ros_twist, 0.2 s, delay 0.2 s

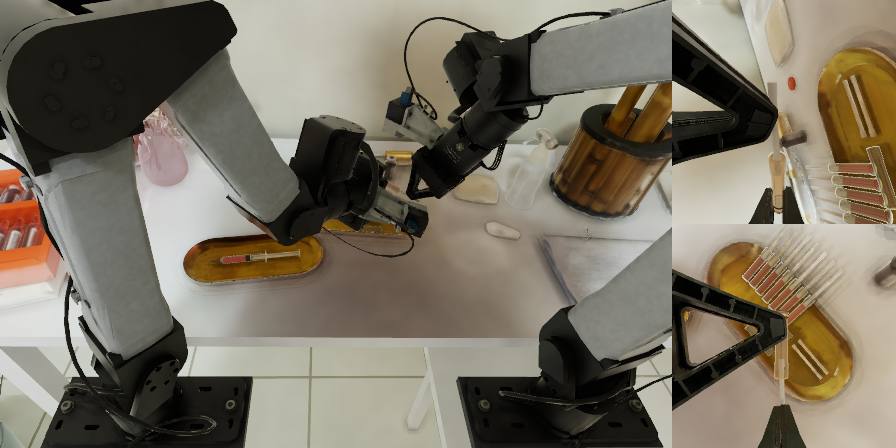R 288 -95 97, 24 38 -89, 72 -69 -10, 2. L 321 -47 89, 72 -56 -40, -28 28 -92, 7. Camera -182 46 486, 72 -4 -70, -2 -100 4

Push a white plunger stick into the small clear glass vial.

right_twist: {linear: {x: 0.000, y: 0.000, z: 0.000}, angular: {x: 0.00, y: 0.00, z: 0.00}}
right_gripper: {position: 0.000}
left_twist: {linear: {x: 0.002, y: 0.002, z: -0.002}, angular: {x: 0.00, y: 0.00, z: 0.00}}
left_gripper: {position: 0.000}
